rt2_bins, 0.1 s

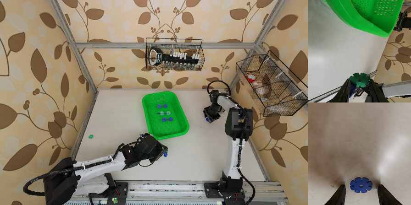R 446 -331 13, 0 1 -100, -92 -39 0, 49. L 174 9 123, 35 -70 -62, 34 -52 78, 31. Camera -114 63 882, 64 0 -77, 0 -100 0

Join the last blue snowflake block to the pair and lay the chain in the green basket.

0 128 128 130 128 129 128 143 128 128 128 128 128 128 201
